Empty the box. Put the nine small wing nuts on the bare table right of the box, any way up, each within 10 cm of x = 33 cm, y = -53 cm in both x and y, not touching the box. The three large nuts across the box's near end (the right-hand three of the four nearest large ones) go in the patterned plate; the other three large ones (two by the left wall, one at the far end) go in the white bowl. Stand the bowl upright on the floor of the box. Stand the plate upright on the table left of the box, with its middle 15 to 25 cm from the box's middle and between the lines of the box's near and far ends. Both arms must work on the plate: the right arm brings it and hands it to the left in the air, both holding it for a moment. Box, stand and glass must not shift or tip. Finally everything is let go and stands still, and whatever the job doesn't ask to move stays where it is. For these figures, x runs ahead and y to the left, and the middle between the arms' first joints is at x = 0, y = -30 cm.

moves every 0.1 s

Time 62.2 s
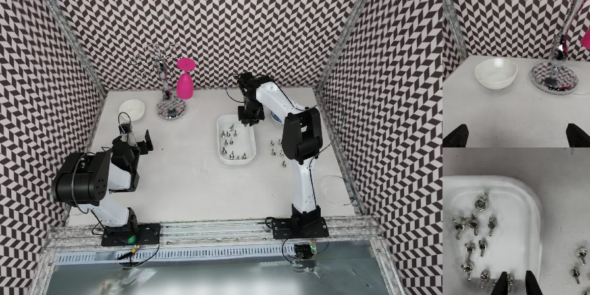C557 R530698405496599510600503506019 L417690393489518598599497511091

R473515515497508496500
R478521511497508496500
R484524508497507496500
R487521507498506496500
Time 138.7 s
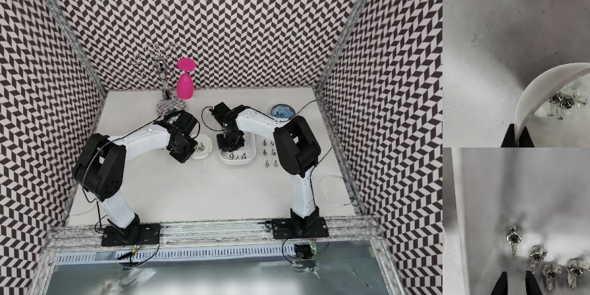C557 R509710379489599505597510520019 L472707374517596521560473575006

R500506501501502498500
R500506500500502498500
R501506500500502497500
R501506499500502497500
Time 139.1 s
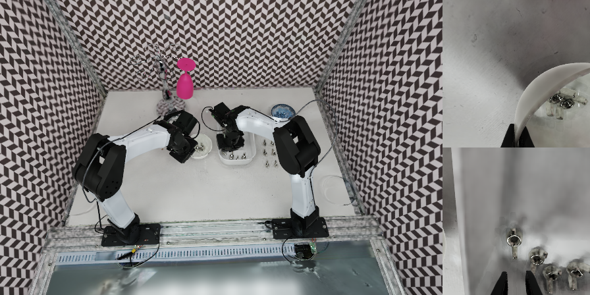C557 R509711379489599506598509520019 L472707374517596521560473575006

R501505499
R501503500
hold
hold
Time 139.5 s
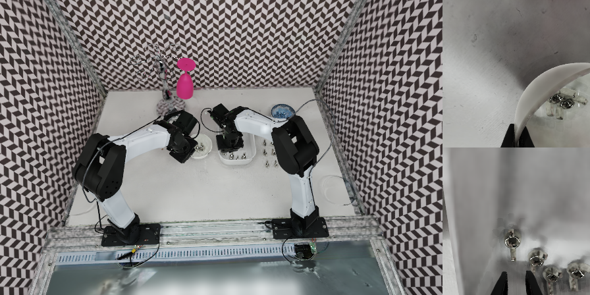C557 R509712379492599506598507518019 L472707374517596521560473575006

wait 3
R498504500
R497508501
R497511501
R497510500
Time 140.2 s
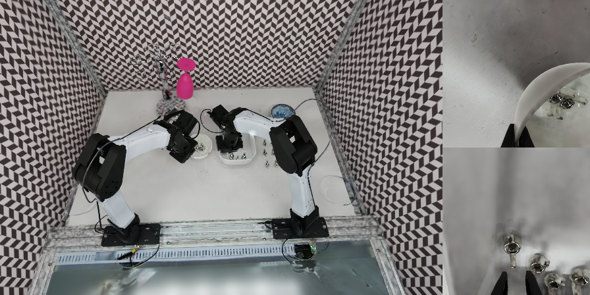C557 R509714379492600506598507518019 L472707374517596521560473575006

R497509500
R497508501
R497509502
R498508501
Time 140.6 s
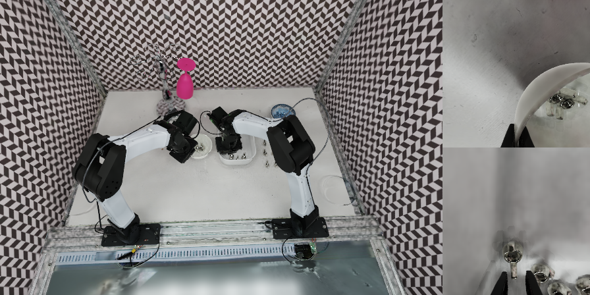C557 R508717379492599506598507518019 L472707374517596521560473575006

R498505500
R499502500
hold
hold
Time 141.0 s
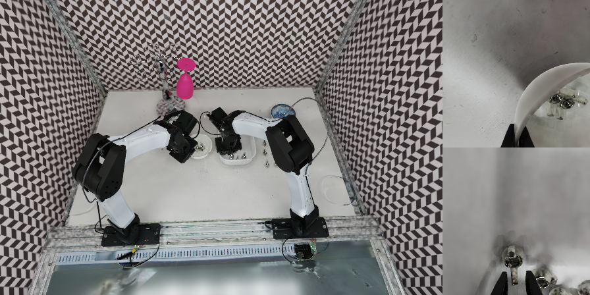C557 R508718380492599506598507518019 L472707374517596521560473575006

hold
hold
R500500499499500501481
R500500499499500501481
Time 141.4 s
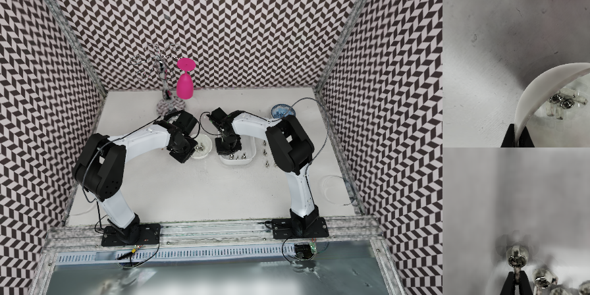C557 R508718380491599506598507518006 L472707374517596521560473575006

R500499500499500500494
R500499500500500500495
R500499500500500500495
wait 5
R502482500499500503495
R503465500498500505495
R505442500495499510495
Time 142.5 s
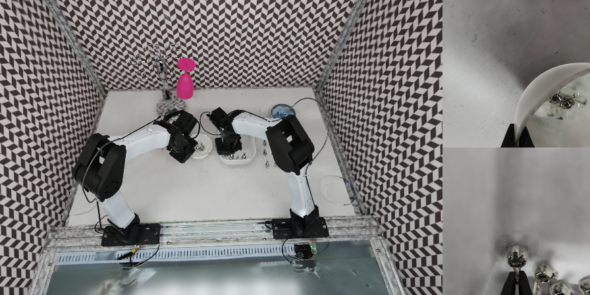C557 R508717378492600504598507518006 L472707374517596521560473575006

R505421502495498515495
R488420505495498519495
R471431502493497519495
R458459498491496517495
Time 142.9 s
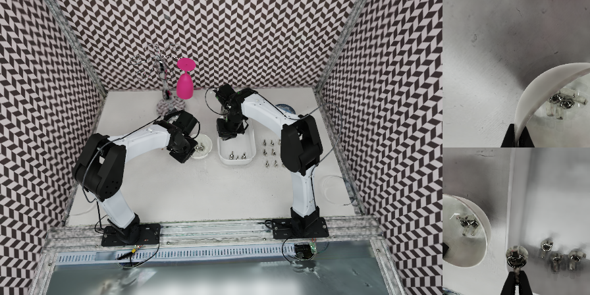C557 R503693385473596502595526517006 L472707374517596521560473575006

R453484494489495514495
R453503492488496511495
R465504493490498508495
R468505497493499508495
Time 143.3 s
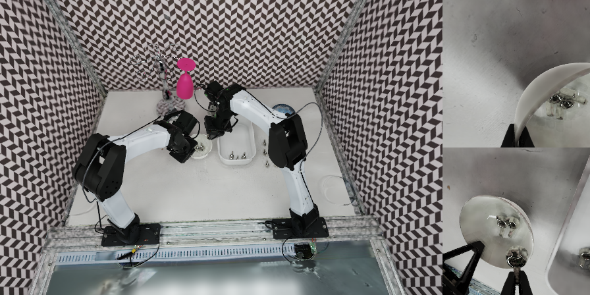C557 R491694383465593491592536518006 L472707374517596521560473575006

R471506500496500508495
R471509502497500508495
R472511502497500507495
R478510504499500507495
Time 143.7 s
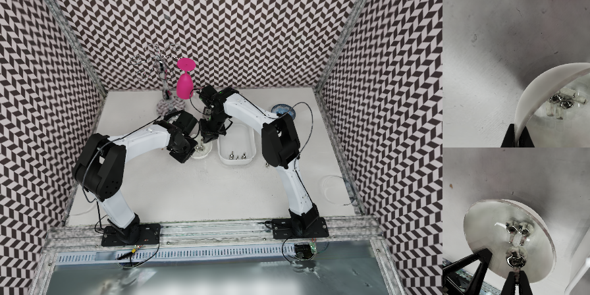C557 R485699382462592486591539515006 L472707374517596521560473575006

R484507505501500506495
R490505504502500505495
R493507502501500504495
R494508501500499503495
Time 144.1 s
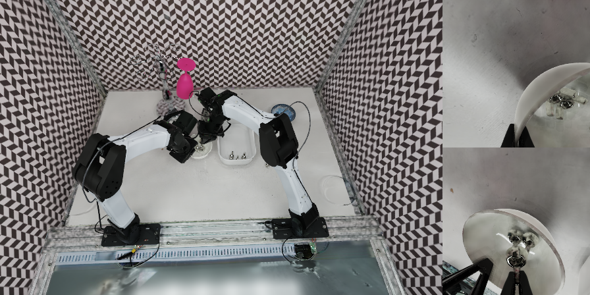C557 R483701383461591487590541515006 L472707374517596521560473575006

R493507501501499503495
R493508501501499503495
R494510500
R495506500
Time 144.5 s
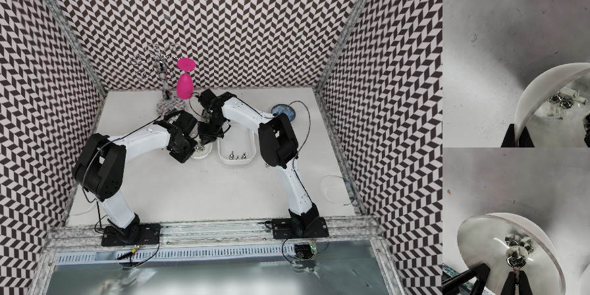C557 R483704383460591487590542515006 L472707374517596521560473575006

R494503501
R495502500
R495502500
R495502499
